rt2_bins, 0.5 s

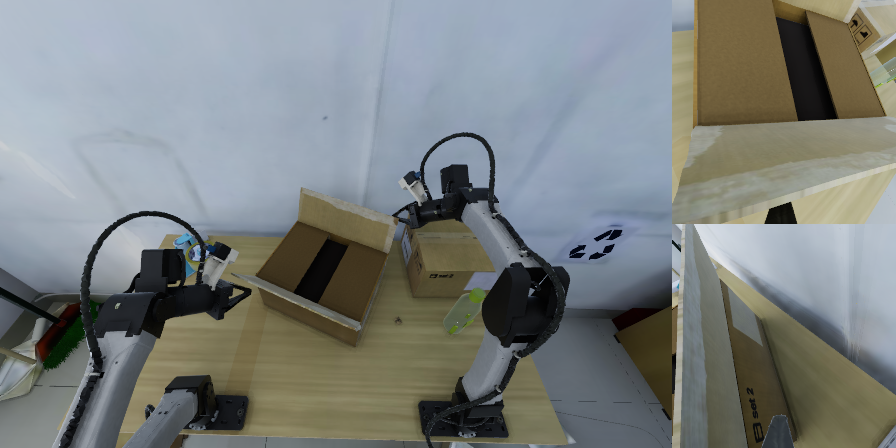R 449 -166 242, 36 71 -60, 69 -64 -34, 0. L 198 210 234, 48 -65 -59, -51 -75 41, 0. Camera -109 11 810, 68 0 -74, 2 -100 2

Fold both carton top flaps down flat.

0 89 147 145 106 138 128 255 168 110 145 150 146 128 255
